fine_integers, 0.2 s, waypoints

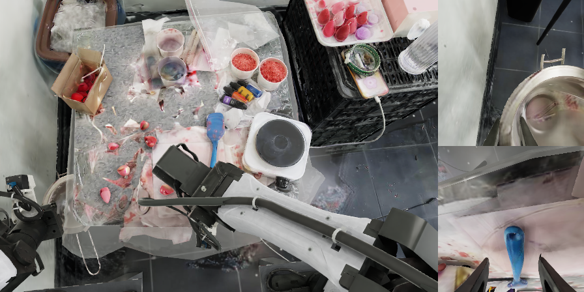R 231 -33 25, 28 -6 -96, 22 98 0, 52. L 219 344 -53, 57 6 -82, 13 -99 2, 19. Camera 118 1 682, 28 -8 -96, -10 -99 5
23105,-3305,2520,3144,28295,-448,5248,21872,34406,-5318,-29712,-2061,-9341,1880

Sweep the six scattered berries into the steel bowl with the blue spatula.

23332,-3547,1718,3410,28291,-491,5019,22164,34468,-5130,-29670,-2125,-9492,58
